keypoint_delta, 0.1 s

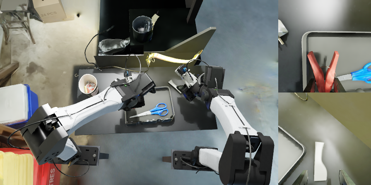R 204 807 311, -39 78 49, 72 -8 69, 47. L -17 799 230, 6 98 21, 99 -9 13, 29. Camera 876, 1 95 32, 100 -1 0

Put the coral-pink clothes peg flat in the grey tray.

R500500500497501497503500503 L499503499493501498502499499
